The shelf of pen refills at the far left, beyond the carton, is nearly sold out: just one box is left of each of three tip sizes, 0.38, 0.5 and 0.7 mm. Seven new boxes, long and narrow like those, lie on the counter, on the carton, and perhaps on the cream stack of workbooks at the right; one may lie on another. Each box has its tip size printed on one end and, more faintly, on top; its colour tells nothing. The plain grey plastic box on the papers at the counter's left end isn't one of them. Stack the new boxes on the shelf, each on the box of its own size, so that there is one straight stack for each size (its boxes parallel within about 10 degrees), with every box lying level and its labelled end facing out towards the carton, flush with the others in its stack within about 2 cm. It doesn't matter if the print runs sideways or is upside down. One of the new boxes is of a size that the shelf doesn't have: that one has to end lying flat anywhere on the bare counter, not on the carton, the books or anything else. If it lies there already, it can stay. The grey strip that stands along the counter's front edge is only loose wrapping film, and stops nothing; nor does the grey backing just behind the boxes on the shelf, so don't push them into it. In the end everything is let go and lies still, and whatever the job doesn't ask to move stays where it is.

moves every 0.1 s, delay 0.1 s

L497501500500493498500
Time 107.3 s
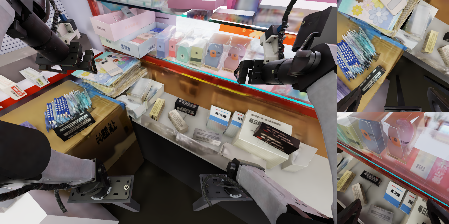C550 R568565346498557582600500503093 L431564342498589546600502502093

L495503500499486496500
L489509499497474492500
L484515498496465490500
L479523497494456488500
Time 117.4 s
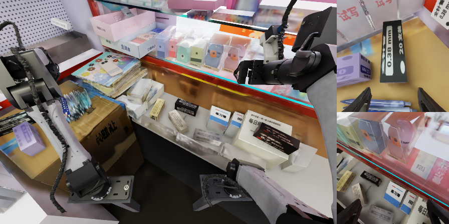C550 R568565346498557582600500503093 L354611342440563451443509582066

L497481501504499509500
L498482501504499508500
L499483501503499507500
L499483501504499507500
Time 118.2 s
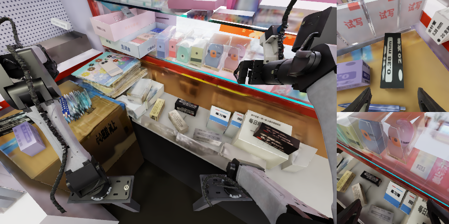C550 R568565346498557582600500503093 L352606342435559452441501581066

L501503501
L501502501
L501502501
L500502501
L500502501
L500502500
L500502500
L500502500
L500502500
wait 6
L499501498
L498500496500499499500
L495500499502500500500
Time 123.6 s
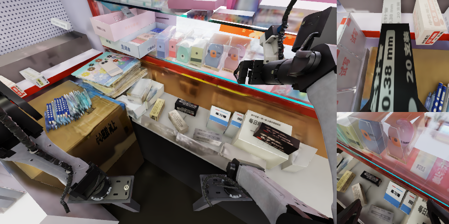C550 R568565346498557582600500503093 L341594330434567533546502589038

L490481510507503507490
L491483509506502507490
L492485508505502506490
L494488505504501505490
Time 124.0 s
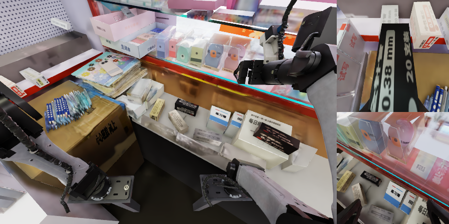C550 R568565346498557582600500503093 L339592332432563537548500588038

L496492503502500503490
L498495501
L500498500
hold
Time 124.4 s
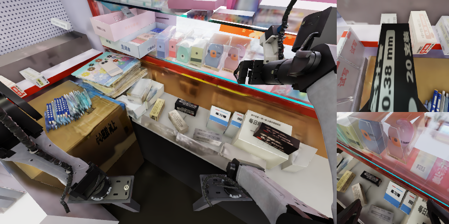C550 R568565346498557582600500503093 L338590333430560539549500587038

hold
L494499503
L487500506
L467503514499500499490
L451509521
L438513525498499497490
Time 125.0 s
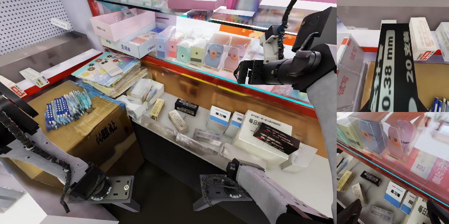C550 R568565346498557582600500503093 L329588338429558539548500588038

L437515526498499497490
L442513525499499499490
L447511523500500501490
L467519513
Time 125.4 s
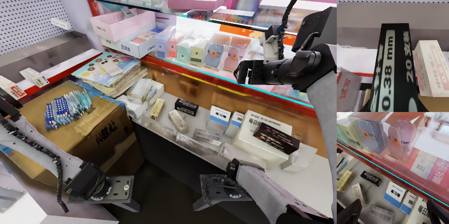C550 R568565346498557582600500503093 L307589348427555539547500588038

L483528505498500497490
L497529499497500495490
L500524499498500496490
L500519499498500496490
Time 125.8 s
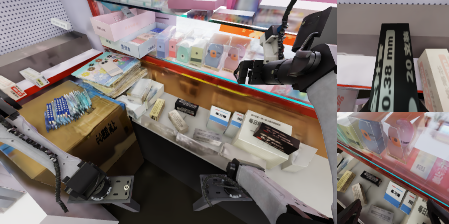C550 R568565346498557582600500503093 L303593349427556539547500588038

L501518499498500496490
L501518499498500496490
L500518499498500496490
L499516499499500497528
L498514500499500498528
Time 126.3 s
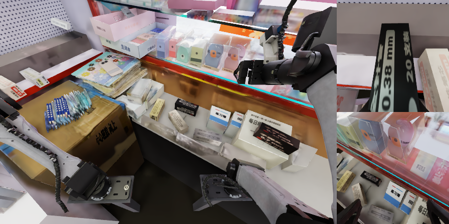C550 R568565346498557582600500503093 L303594349427556539547500588046

L506514496498500497519
L515516490497500496500
L549533472489502485500
L579539455482503477500
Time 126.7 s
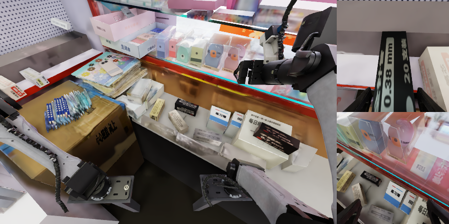C550 R568565346498557582600500503093 L306600347429560537547501588065

L598523448477505470500
L603510449474508466500
L603502451471510462509
L610507450468512457509
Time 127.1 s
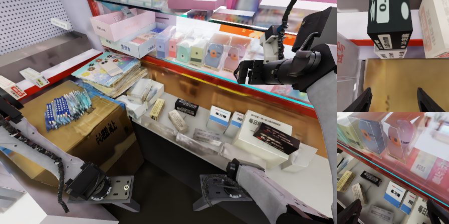C550 R568565346498557582600500503093 L330601334448581527553505585069

L604508448467512456505
L601507447467512457500
L585512449470510462500
L570520453473507465500
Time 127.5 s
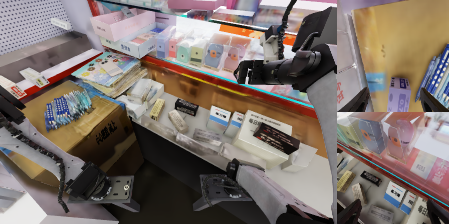C550 R568565346498557582600500503093 L352600323480597509563506577073

L552522463478505472500
L538519472483503478500
L528512480487502484500
L523506484490502488500
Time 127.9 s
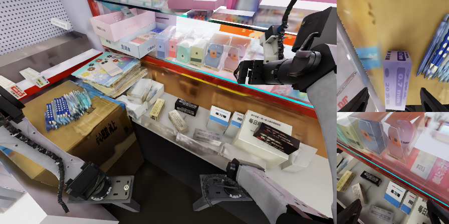C550 R568565346498557582600500503093 L360605318496600497567505574073

L520504487492502490500
L519504488492501491500
L519504488492501491500
L518504488493501491500
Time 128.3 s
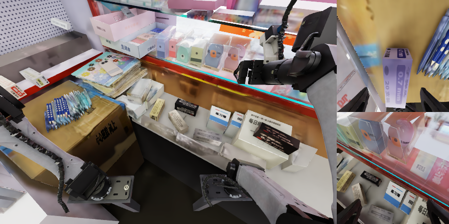C550 R568565346498557582600500503093 L361605317497600496567505574073

L517504489493501491500
L514503491495501493500
L511501494496500495500
L506500496498500497500
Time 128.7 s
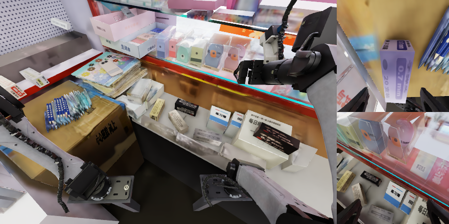C550 R568565346498557582600500503093 L364606314503600491568505573073

L504500498
hold
hold
hold
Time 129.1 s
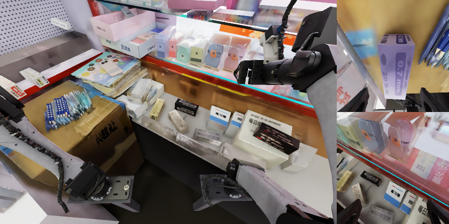C550 R568565346498557582600500503093 L365606314505599489568504573073

hold
L500505499500500499500
L502510497500499498500
L504523496498499494500
L506536495496500491500
L505541496495500489500
L504541496495500489500
L502529497497499493500
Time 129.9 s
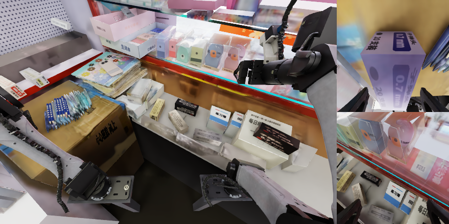C550 R568565346498557582600500503093 L367617312516597483569501573073

L502518497499499496500
L501508498
L501505498
L501505498
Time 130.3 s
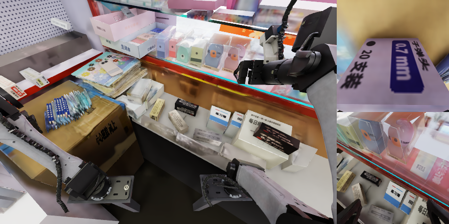C550 R568565346498557582600500503093 L368620312518597482569501573073

L501505498
L503504497500499498460
L504504496500499497460
L507498494499501496474
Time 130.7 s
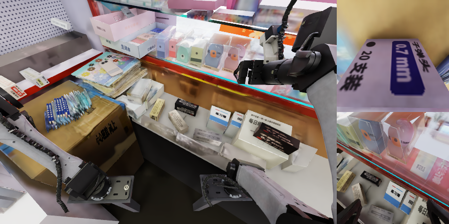C550 R568565346498557582600500503093 L368620312518597482569501573045

L511493492499502495485
L512480490501510498485
L513468490503517500486
L512461490506529504490
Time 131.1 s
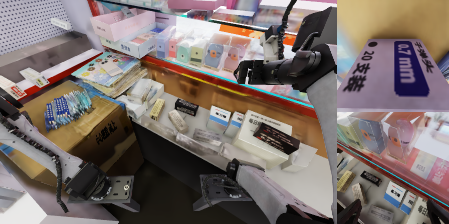C550 R568565346498557582600500503093 L369619311519596481574498568044

L510456490508538507490
L511463492507547507490
L509473495505553507487
L509485499502557506487
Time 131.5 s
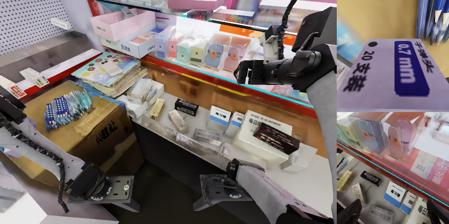C550 R568565346498557582600500503093 L372608308507598483594499535042

L509490502501559506488
L508494504500559506490
L507495504500559506490
L506497505499559506490
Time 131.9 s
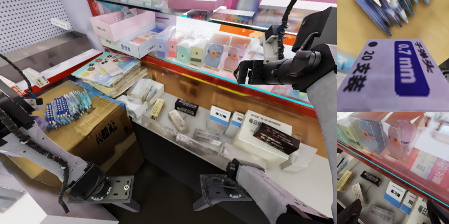C550 R568565346498557582600500503093 L378608308497598482598500479043

L505499506498559506490
L506501507497557506490
L506502507497554506490
L503502507498544507490
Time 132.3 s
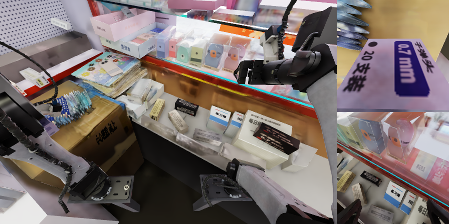C550 R568565346498557582600500503093 L382611308487598484571498430043

L499501508500535508490
L497507508501523507490
L497513506502515506490
L498517503501508504490
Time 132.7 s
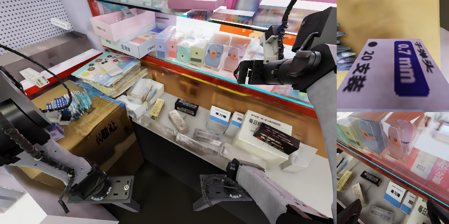C550 R568565346498557582600500503093 L384615309481597487549498413043

L499516501501505503490
L498509503502503503490
L498505503502502503490
L498501503502501503490
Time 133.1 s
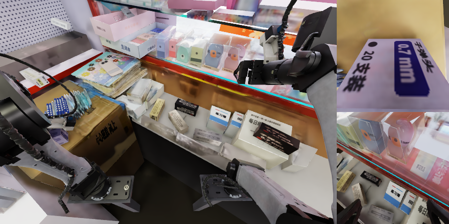C550 R568565346498557582600500503093 L385620308480597486547497412043

L499501503502501502490
L500500502
L500500502
L500500502
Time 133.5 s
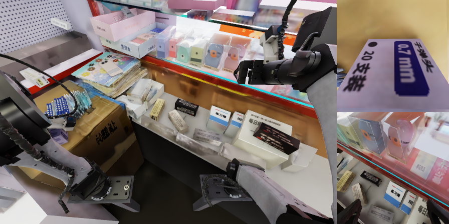C550 R568565346498557582600500503093 L384620308479597486546498411043

L500500502
L500500502
hold
hold
hold
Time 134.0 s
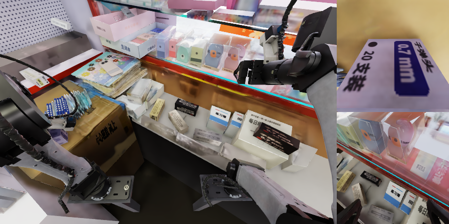C550 R568565346498557582600500503093 L384620308478597487546498411043

hold
hold
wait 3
L503500499500500499529
L504500498499500498529
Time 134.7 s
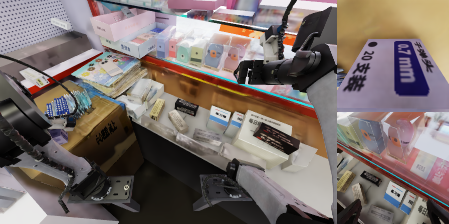C550 R568565346498557582600500503093 L384620309478597487546499411051

L509496495498499497520
L513491492496498495500
L513477497497499497500
L509463504500499500500
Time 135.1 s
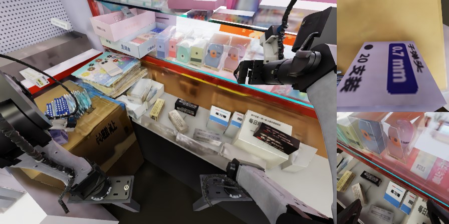C550 R568565346498557582600500503093 L387619307481597485545495411071

L503461508502498503500
L501467506502496503500
L504481497500489502500
L504489493499483502500
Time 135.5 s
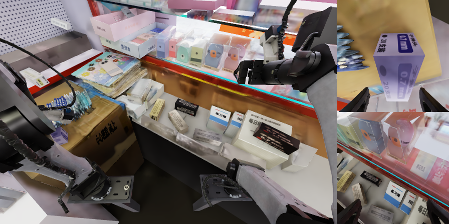C550 R568565346498557582600500503093 L386609311477597489545501411071

L505487490501472506500
L504482490504463511500
L503476491507455517500
L502473492510450521500
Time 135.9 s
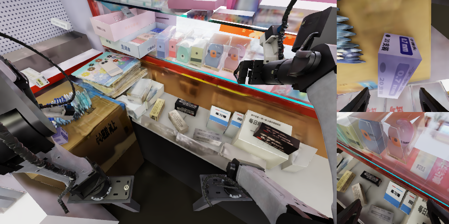C550 R568565346498557582600500503093 L389607310474596486567507426071

L500473494512446523500
L498475495514444524500
L496477497517444525508
L494477498519444527508
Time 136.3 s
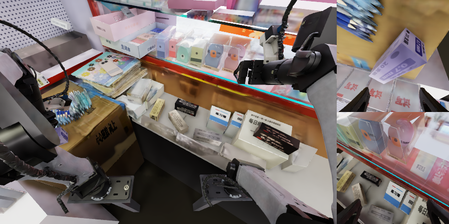C550 R568565346498557582600500503093 L391602310464592483589529466074

L493478500521445529505
L492480501523445529500
L491482503525446530500
L491483504526447531500
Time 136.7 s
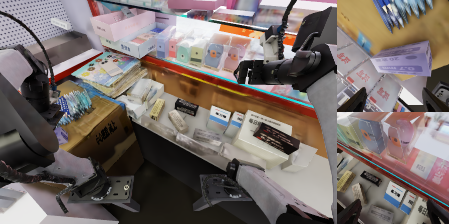C550 R568565346498557582600500503093 L391599312452586480584551517079

L491486505527448532500
L491489505528449532500
L491494504529450532500
L492496504530451532500
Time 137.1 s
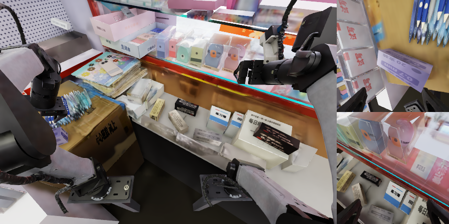C550 R568565346498557582600500503093 L391597316441578478552557564079

L493499502531453533500
L494501501532454534500
L495504499532456535500
L496505498532458536500
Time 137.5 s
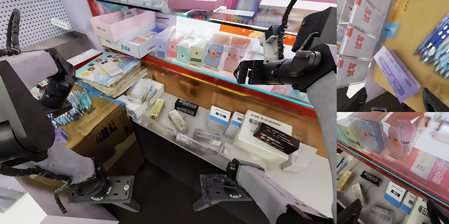C550 R568565346498557582600500503093 L392599317433569472505541591079

L497507495529462534500
L498507492526466533500
L498506489519473528500
L498504487513480524500
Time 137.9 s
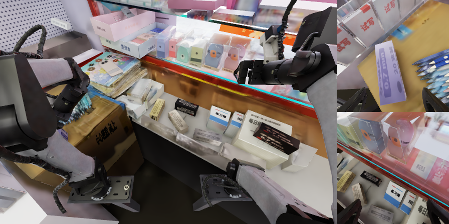C550 R568565346498557582600500503093 L394604317428560466466512593079

L497500489506487518500
L496496491502492514500
L495494494498496510500
L495493494496498508500
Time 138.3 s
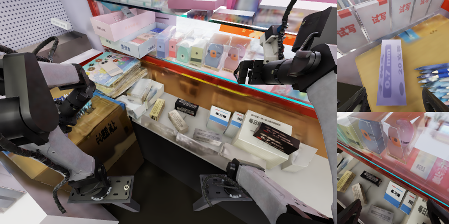C550 R568565346498557582600500503093 L394606315426557463454499589079

L495493494494499507500
L495493494493500506500
L496494494493501506500
L496494495494501505500
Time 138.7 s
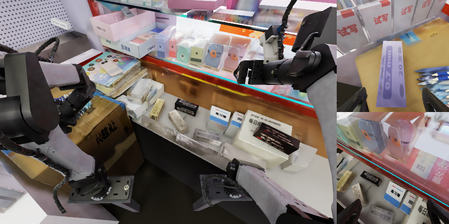C550 R568565346498557582600500503093 L393606315425554461453499589079

L497495497496501504500
L498497498497500502500
hold
hold
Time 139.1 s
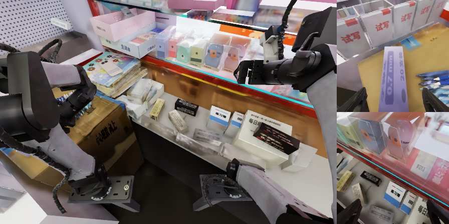C550 R568565346498557582600500503093 L393605314423550459454501589079

hold
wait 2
R499507497497497496500 L496506505504500500500
R499514495494495493500 L491512508507500501500
R491533493488487488500 L490525505506500501500
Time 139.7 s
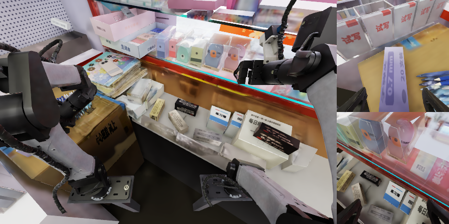C550 R568566345498558582600498504093 L392605314423550461454499589079

R484551492483481484500 L490535500503499501500
R470569499478470480492 L492537496500499500500
R462575505476463478492 L494534496499500499500
R456575511476457476483 L495523498
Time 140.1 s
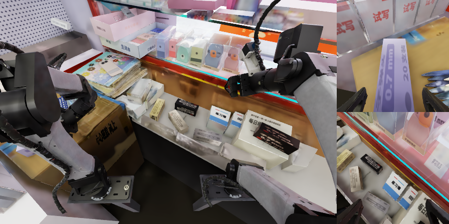C550 R559583345488573567594486532086 L391616312424550459453502588079

R455574513478455475487 L495515500501500500500
R459577509480454474490 L496508502
R463579504482455474500 L496505501
R479584490479460475500 L497503500
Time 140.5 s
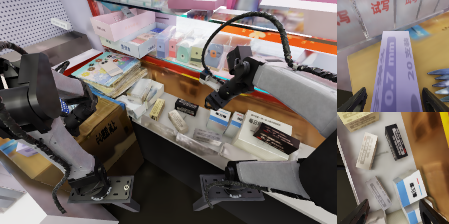C550 R544609349482592535563483576070 L390619312424550459453501588079

R492586479476465476500 L497503500
R509574470477475480500 L498502498499500500460
R517561465479482484500 L499502496498500499460
R517537472486489489500 L500496495495501498469
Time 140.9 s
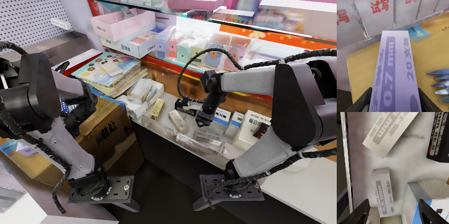C550 R543635342494600507535496593070 L390619312424550459453501588045

R512522479490493493500 L501491493493502496484
R508510487494496496500 L497478508496507495486
R506506489495497497500 L492465524500511494487
R505506488495498498500 L482456552508518492487
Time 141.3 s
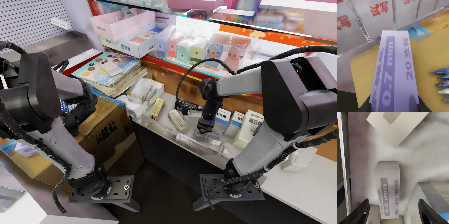C550 R544638339498600503530498595070 L390616313424551460457507590042

R504506488495498498500 L475455570512524491487
R504506488495499498500 L470461582512532490490
R504505487495499498500 L467466592511538491490
R504504489495499498500 L464466598509545496490
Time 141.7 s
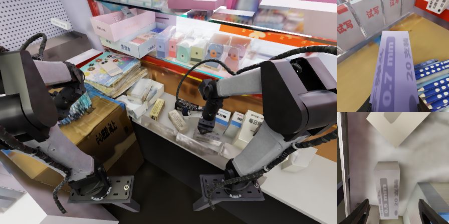C550 R545639339499600502529498596070 L382604333423561483480502598042

R503503491496499498500 L463463604509549501490
R502502494497500499500 L462464602506550507490
R501501496 L463463598505549511490
R501500497 L466462583506542514490
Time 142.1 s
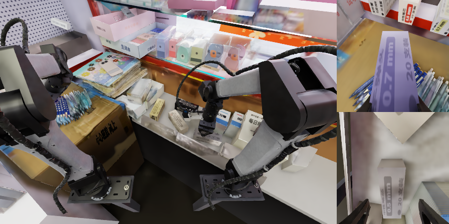C550 R545640337500600499529501596070 L371600356425564515522502598042

L470459570507535515490
L478460553509525514490
L485462541510517511490
L490465531511512509490
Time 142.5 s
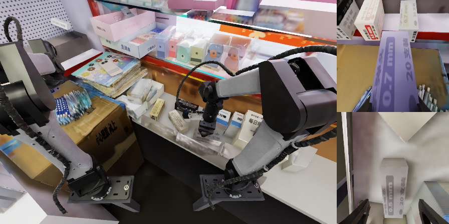C550 R545640336500600499529501596070 L365598368427560532545507589042

L492468525512508507490
L492470522512506506490
L492470521513505506490
L492470520513504506490
